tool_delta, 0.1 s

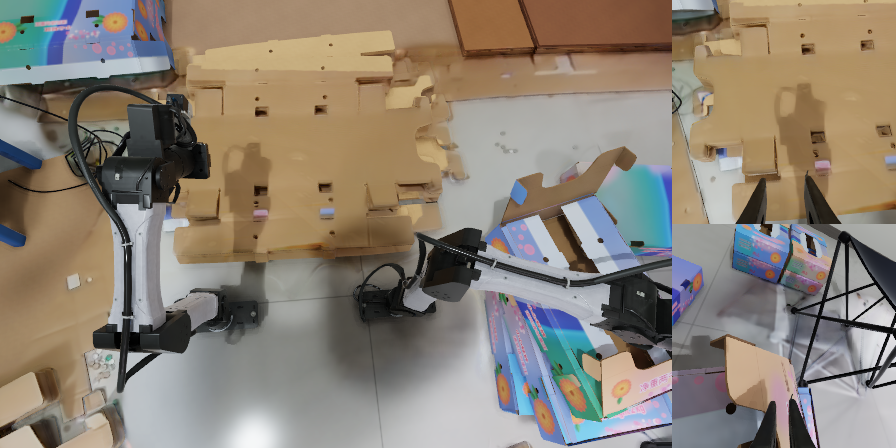R 633 640 41, 87 47 -12, 8 -38 -92, 7. L -266 674 408, 1 78 63, 100 0 -2, 25. Camera 1017, 3 93 36, 100 -3 0

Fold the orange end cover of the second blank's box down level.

R511502519507500529493 L500500500500500500501
